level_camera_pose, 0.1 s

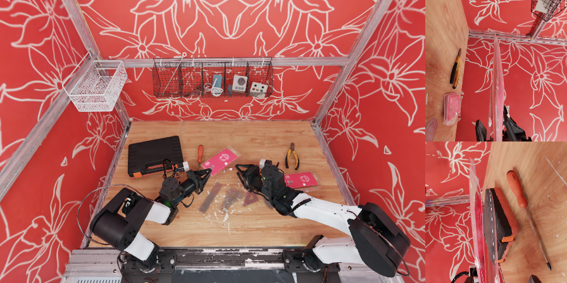R 105 718 438, -61 34 72, 21 94 -27, 40. L -22 720 432, 76 1 65, -5 -100 7, 9. Camera 875, -1 77 64, 100 1 0
R526680360439534572521594473040 L495680358576501565495400507009

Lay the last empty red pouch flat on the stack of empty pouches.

R524680362439534572521594473034 L495680358576501565495400507005
